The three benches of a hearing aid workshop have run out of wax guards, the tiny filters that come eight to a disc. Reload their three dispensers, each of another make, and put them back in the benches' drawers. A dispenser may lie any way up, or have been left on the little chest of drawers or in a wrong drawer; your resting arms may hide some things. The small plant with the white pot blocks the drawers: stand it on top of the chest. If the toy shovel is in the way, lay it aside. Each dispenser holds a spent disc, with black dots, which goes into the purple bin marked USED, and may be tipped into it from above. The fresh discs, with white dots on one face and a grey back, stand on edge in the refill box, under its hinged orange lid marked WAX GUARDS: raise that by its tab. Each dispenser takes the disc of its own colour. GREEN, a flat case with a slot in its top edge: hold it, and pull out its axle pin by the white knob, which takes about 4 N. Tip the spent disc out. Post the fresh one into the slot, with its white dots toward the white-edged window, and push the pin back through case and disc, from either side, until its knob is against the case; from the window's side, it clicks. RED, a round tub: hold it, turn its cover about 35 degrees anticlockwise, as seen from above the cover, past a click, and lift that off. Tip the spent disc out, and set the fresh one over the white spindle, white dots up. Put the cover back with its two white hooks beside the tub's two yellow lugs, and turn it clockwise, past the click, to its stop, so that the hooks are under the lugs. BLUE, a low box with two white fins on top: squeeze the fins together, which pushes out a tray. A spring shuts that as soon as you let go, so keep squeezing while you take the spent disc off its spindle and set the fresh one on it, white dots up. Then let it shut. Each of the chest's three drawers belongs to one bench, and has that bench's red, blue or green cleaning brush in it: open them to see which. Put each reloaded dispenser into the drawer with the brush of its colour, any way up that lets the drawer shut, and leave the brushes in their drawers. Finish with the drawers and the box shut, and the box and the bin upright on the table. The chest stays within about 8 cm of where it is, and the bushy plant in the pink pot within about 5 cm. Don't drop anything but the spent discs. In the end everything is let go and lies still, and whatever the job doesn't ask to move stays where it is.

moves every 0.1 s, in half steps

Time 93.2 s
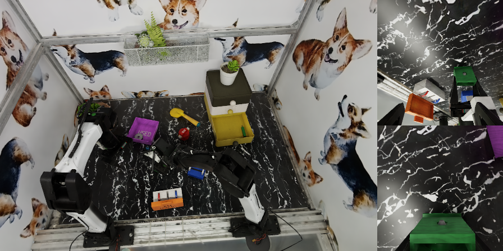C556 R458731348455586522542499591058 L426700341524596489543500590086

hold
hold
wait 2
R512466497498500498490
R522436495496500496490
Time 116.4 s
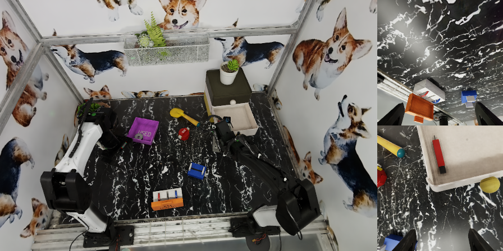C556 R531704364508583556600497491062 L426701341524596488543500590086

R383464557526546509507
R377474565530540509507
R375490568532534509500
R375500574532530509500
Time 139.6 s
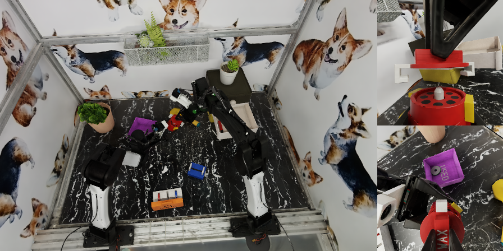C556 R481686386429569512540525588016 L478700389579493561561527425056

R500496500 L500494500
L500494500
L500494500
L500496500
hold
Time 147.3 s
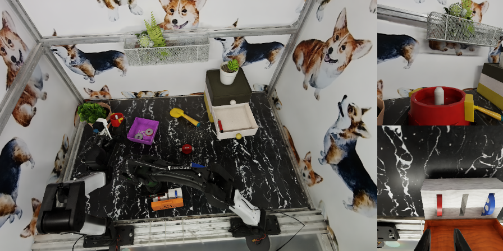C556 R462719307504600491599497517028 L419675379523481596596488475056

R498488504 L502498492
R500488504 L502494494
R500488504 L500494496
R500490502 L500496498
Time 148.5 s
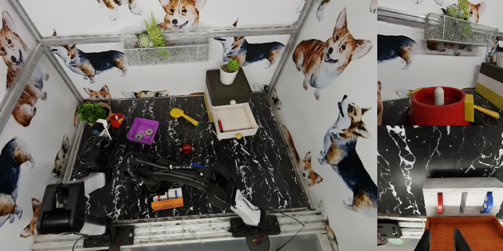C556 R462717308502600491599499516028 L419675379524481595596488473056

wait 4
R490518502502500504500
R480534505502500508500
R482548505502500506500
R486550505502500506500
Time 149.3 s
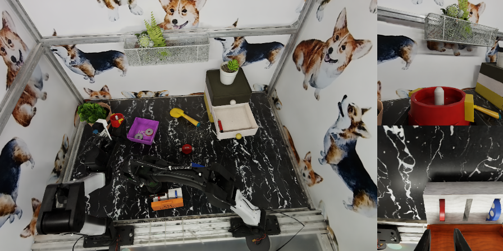C556 R461721308501600492599500516028 L419675379524481595596488473056

R494548502500500502493
R502548500500500500493
R500532500
R498520500
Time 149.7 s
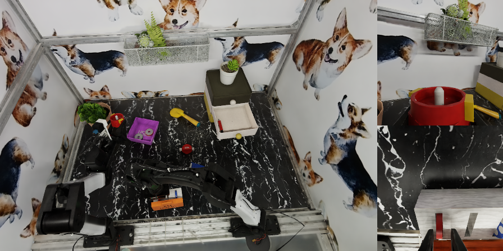C556 R462727307502600491599499516021 L419675379524481595596489473056

R492508502
R494506502
R498506502
R498504500
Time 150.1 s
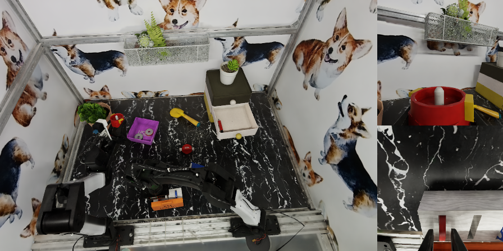C556 R461728308501600492599501516021 L419675379524481595596489473056

R500504500500500500479
R500504500500500498479
R502504500500500498494
R500502500500500498495
R500504500500500498494
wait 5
R512472499498498494495
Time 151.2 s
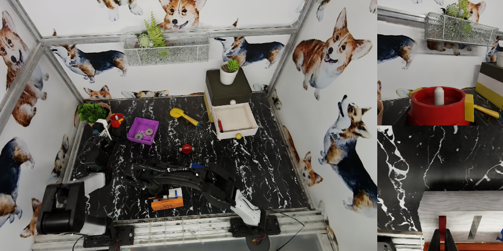C556 R461727308501600492599500516006 L419675379524481595596489473056

R522440495496498490495
R514406503500494500495
R510392510504488508495
R513390517509472518495 L518500495502504500490
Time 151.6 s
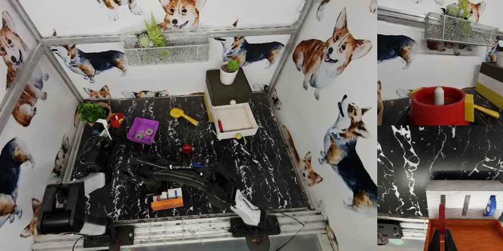C556 R461716308499600492598502519006 L419675379524481595596489473056

R515380523513458531495 L538500492500510500490
R529374531518440537495 L575498483502520500490
R532374537524428541495 L599498476502526500490
R532386541530420539495 L611498471502530500490
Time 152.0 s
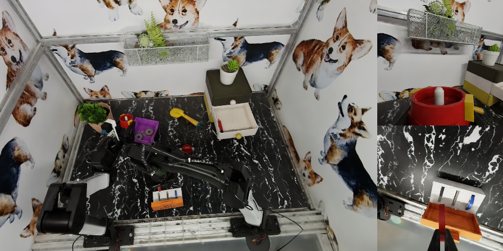C556 R465697314484599498589515543006 L432675377536481591592489462056

R522400543536414538495 L612500467500530500490
R512400549544414540495 L587502472500524500490
R506394552550414542495 L565502479500518500490
R501386556558416543495 L531502489500508500490
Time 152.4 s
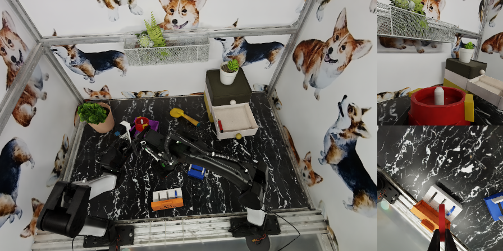C556 R470685321470595506567517572006 L447675373549480585585489449056

R495380558566418543495 L510502494
R489384560572420539495
R485388561576422535495
R479394567581426532495
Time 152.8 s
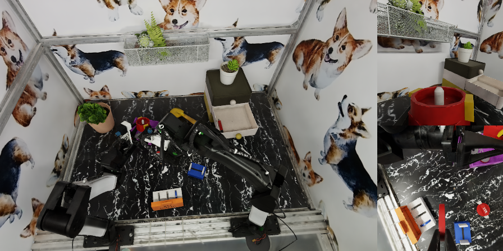C556 R472669333449583521532496595006 L448675373549480585585489448056

R477396569585430528495
R473400571591434524495
R469398571595438522495
R463406574599442518495
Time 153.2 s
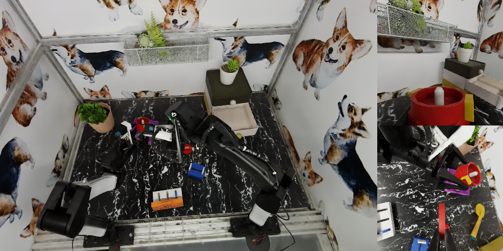C556 R471660346437570534506461592006 L448675373549480585585489448056

R458412580601446515495
R456418578602452511495
R457418576602456511495
R453434568590464510495
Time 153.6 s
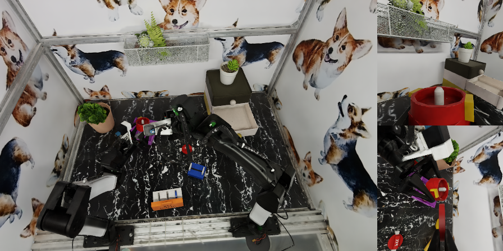C556 R468655357430556544489430571006 L448675373549480585585489448056

R451450564578470507495
R446470554556478508495
R440490547540484510495
R438512541524488509495
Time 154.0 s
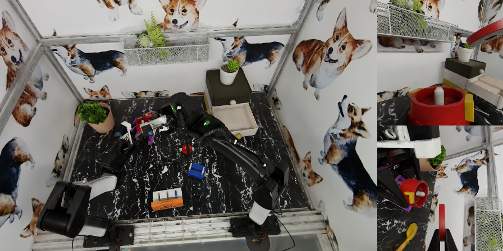C556 R461654367425543550482414547006 L448675373549481585585489448056

R438522535516490509495
R443522527510492508495
R447518524508492508495
R461496516510494510495
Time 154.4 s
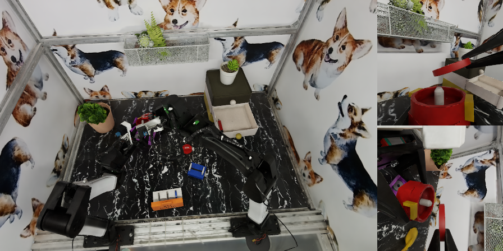C556 R455664372426546549478414547006 L448675373549480585585489448056

R472476509511494513495
R480458503511494517495
R482454501511494517495
R482456499511494515495
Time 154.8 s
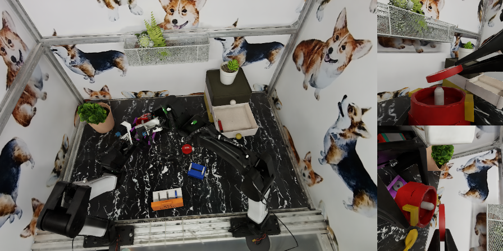C556 R454665373426545549478414546006 L448675373549480585585489448056

R484458499511494515495
R484462499509494512494
R488470497508496510494
R492480496504496506494
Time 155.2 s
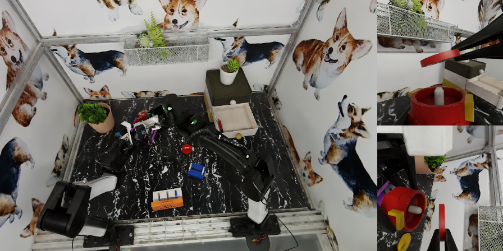C556 R453661374423539550482411543006 L448675373549480585585489448056

R496492496
R498498496
hold
hold
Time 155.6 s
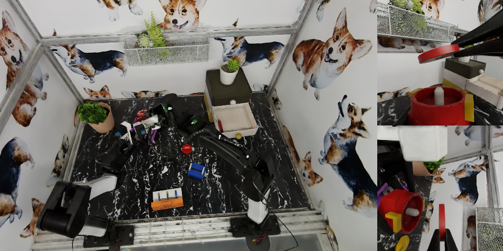C556 R452660373422538549483411542006 L448675373549480585585489448056

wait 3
R500502500502502502494
R498504500506504506494
R496512496506504506494
R500522492504504504494
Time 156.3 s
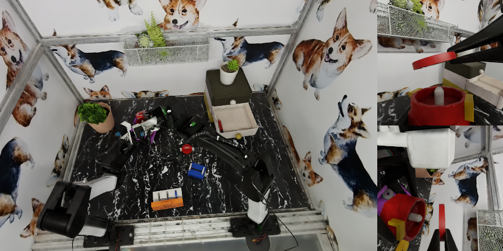C556 R450663372421537548483410541006 L448675373549480585585489448056

R506518490502504504494
R511512488502504504494
R512498493504506504494
R512488497504506504494
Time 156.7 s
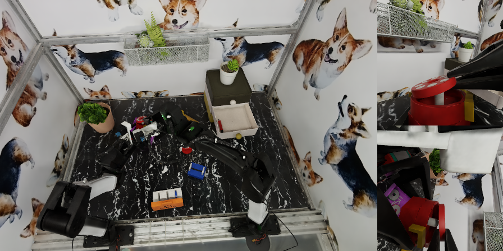C556 R450667371421538548482411541006 L448675373549480585585489448056

R510484498504506504494
R512488501502506504494
R512490501502506504494
R512490501502506502494
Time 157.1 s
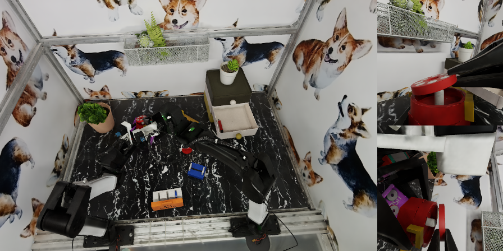C556 R450667371421537549483410540006 L448675373549480585585489448056

R512490501
R506492500
hold
R502506500
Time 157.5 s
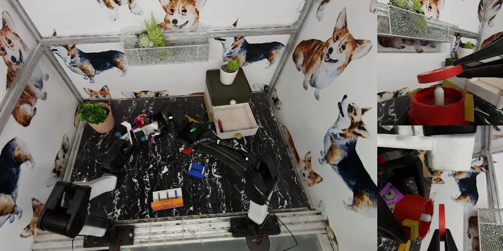C556 R451665371421535551485409539006 L448675373549480585585489448056

R500508500
R500504500
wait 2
R498506498
R498510496498498500494
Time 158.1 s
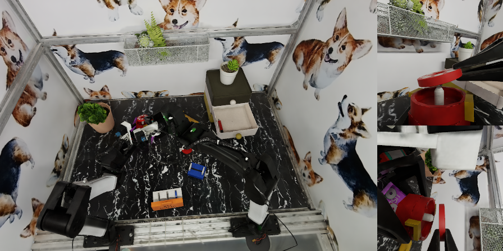C556 R451666370422536551485410540006 L448675373549480585585489448056

R498514496496498498494
R498516494
R498516494
R498520494496498496494
